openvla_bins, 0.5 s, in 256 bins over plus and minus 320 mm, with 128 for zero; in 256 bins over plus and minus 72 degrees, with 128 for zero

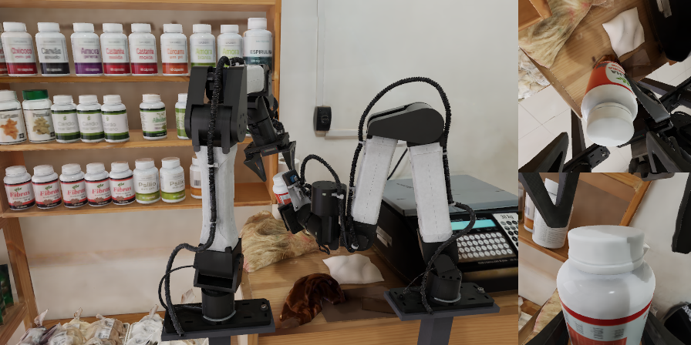R 83 72 950, -33 -28 90, 87 -46 17, 61. L 47 2 922, 35 88 31, 89 -20 -41, 74. Camera 604, 0 -95 -30

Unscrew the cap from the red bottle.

128 128 128 128 128 128 56 129 130 129 128 128 128 93
